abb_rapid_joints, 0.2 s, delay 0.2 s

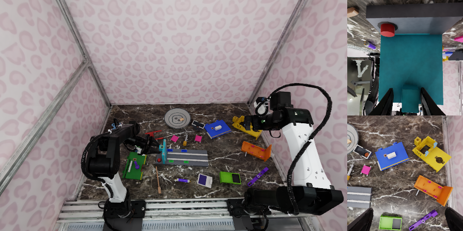R joints -8 75 90 -74 -4 -6, 301 -335 292, 51 0 -86, 0 -100 0, 95. L joints -3 101 61 -55 60 -86, 276 145 110, -10 -86 -50, 100 -8 -5, 40. Camera -140 64 874, 66 -1 -75, -2 -100 0
T_ROB_R: MoveAbsJ [-7.8,74.8,90.3,-73.7,-3.9,-6.4], vmax, fine, tool0;
T_ROB_R: g_MoveTo 94.6;
T_ROB_L: MoveAbsJ [-2.9,101.0,60.8,-55.2,60.1,-85.9], vmax, fine, tool0;
T_ROB_L: g_MoveTo 39.8;

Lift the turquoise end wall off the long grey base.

T_ROB_L: MoveAbsJ [-4.2,98.8,58.8,-49.0,60.3,-89.7], vmax, fine, tool0;
